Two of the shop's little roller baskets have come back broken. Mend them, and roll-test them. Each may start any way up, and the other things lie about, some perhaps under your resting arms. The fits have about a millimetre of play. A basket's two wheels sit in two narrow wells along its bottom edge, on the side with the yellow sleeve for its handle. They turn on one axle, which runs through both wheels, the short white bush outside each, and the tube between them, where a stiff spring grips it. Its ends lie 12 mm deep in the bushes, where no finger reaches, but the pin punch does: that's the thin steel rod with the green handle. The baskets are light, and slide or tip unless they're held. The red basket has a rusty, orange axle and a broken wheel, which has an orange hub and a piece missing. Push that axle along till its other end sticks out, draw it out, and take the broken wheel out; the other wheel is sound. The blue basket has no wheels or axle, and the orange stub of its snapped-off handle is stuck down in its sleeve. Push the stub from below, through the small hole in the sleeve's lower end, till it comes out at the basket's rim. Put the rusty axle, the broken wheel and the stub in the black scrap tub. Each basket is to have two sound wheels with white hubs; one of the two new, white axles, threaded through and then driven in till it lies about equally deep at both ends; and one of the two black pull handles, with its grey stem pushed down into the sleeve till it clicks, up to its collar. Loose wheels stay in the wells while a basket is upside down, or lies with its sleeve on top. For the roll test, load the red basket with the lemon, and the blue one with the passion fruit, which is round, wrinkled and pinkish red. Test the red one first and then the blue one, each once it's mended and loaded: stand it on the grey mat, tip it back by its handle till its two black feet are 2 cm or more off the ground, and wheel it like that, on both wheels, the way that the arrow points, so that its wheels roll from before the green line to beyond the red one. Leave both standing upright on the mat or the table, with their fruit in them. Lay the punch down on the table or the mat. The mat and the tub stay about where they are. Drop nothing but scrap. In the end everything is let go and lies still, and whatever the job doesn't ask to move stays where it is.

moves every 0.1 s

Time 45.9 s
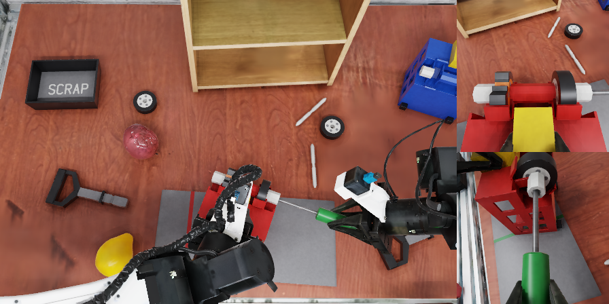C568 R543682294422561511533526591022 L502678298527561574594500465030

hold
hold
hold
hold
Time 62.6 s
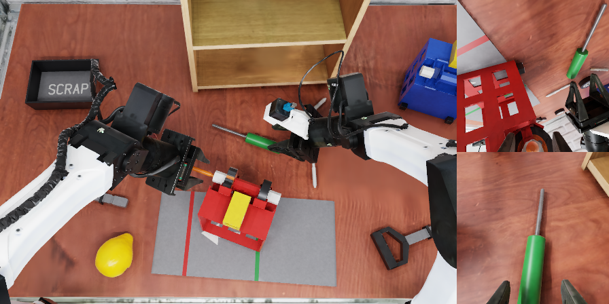C568 R521702342425564519524500597045 L487684316557581511533465588022

L500500499500500500468
L500500500500500500489
L500500500500500500494
L500500500500500500494
L500500500500500500494
L486500505
L472500510
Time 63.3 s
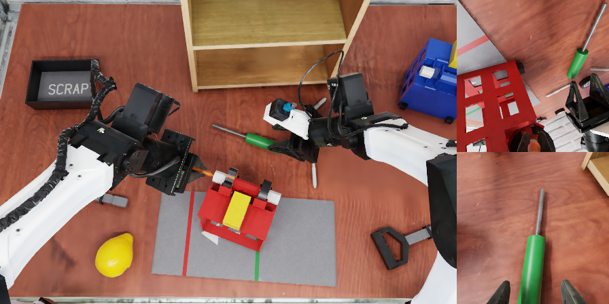C568 R521702342425564519524500597045 L486684316557581511533465588007

L474500509
L468500511
L466500512
L472500510
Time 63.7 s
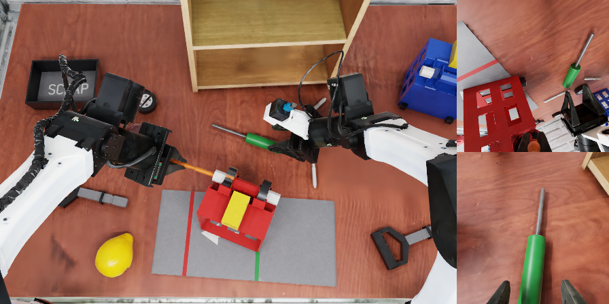C568 R521702341425564519524500597045 L476684320557582511531466589007

L472496513502502504494
L474489517503501507494
L468483524504500509494
L472488519503499508494
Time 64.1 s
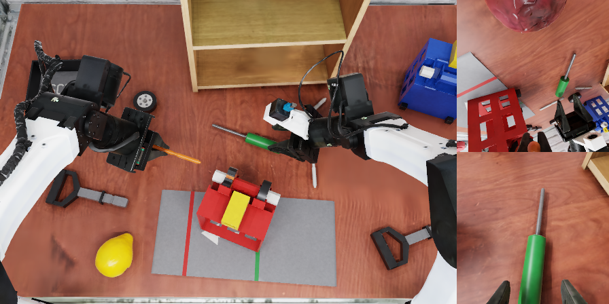C568 R521702341425564519524500597045 L468681327552584514532465588007

L469493517502498511494
L468496516501498513494
L462493523502497515494
L466493521503497513494
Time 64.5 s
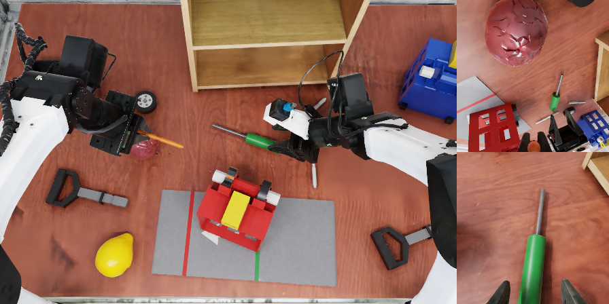C568 R521702341425564519524500597045 L460679333543589517532467589007

L464495520503497513494
L463496520502497514494
L458496526503496516494
L465496522503496514494
